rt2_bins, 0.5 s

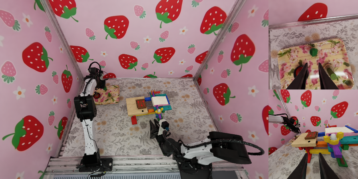R 201 -53 187, 95 32 0, 32 -92 -23, 30. L 586 342 96, 50 -6 -86, -13 -99 0, 28. Camera -107 71 893, 63 -1 -78, -2 -100 0

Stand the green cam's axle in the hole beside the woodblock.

0 128 128 128 128 128 128 174 138 126 104 127 129 119 181
